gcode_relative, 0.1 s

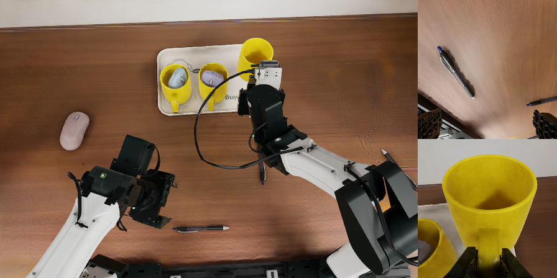R 451 -96 159, 92 1 -40, -2 -100 -6, 14. L 171 122 114, 3 -39 -92, 94 -29 16, 67. Camera 24 31 907, 35 -1 -94, -3 -100 -1

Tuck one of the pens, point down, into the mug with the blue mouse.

T1 G91 G1 X0.7 Y0.9 Z-5.7 A-0.6 B0.5 C0.4 S0.0
T2 G91 G1 X-5.4 Y-0.1 Z-3.9 A0.1 B0.9 C-0.3 S68.2
